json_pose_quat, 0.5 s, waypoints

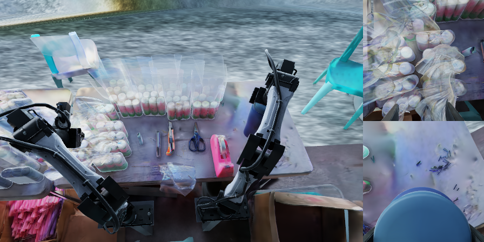R 356 -392 241, 33 -18 -93, -47 -88 0, 89. L 233 348 281, 54 -5 -84, -9 -100 0, 50. Camera -150 -14 953, 53 -3 -85, -6 -100 0
{"right": {"position": [0.356, -0.392, 0.241], "rotation": [0.048, 0.952, -0.238, 0.184], "gripper": 0.089}, "left": {"position": [0.233, 0.348, 0.281], "rotation": [0.014, 0.958, -0.042, 0.283], "gripper": 0.050}}

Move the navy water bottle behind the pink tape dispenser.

{"right": {"position": [0.420, -0.309, 0.228], "rotation": [0.024, 0.970, -0.124, 0.207], "gripper": 0.048}}
